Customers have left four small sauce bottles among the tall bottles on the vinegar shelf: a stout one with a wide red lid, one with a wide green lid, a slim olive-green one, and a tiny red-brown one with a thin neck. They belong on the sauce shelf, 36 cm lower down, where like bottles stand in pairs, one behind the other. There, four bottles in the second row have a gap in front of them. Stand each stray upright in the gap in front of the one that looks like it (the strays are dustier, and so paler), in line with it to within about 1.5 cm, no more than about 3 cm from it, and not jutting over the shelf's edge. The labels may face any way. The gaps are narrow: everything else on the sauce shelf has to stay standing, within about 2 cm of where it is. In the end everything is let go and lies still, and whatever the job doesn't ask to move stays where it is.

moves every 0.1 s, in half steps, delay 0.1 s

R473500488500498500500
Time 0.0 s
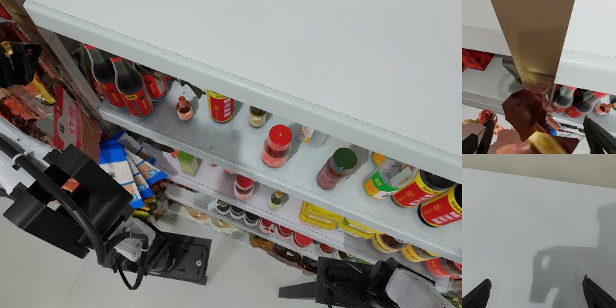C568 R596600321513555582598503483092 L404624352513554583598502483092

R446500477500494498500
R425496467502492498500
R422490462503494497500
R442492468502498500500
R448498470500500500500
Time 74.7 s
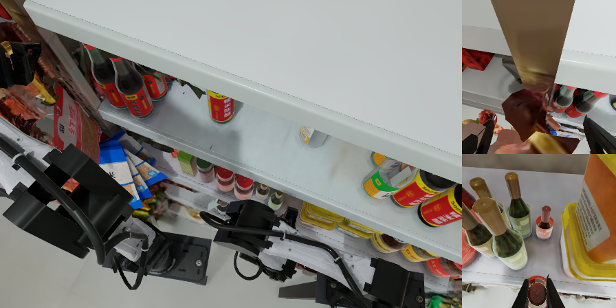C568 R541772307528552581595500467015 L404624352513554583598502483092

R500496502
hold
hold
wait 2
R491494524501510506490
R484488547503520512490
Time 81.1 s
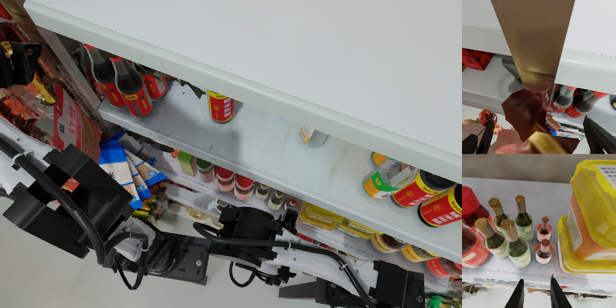C568 R538762304529551581594501466025 L404624352513554583598502483092

hold
hold
hold
hold
hold
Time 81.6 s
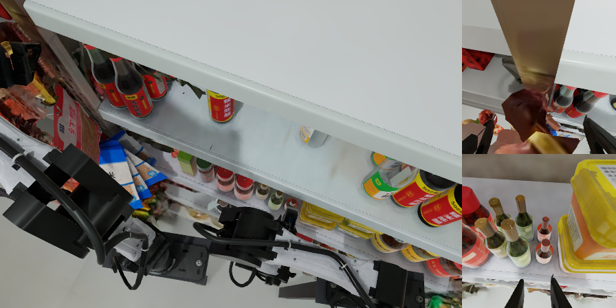C568 R538762304529551581594501466025 L404624352513554583598502483092

hold
hold
hold
hold
hold
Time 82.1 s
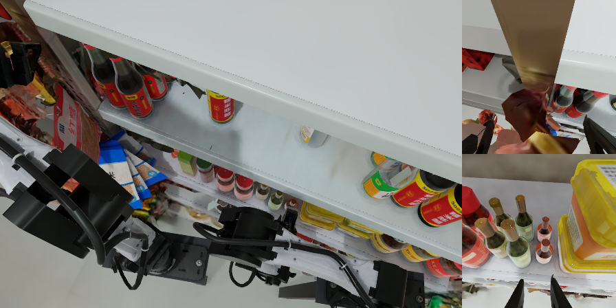C568 R538762304529551581594501466025 L404624352513554583598502483092

done
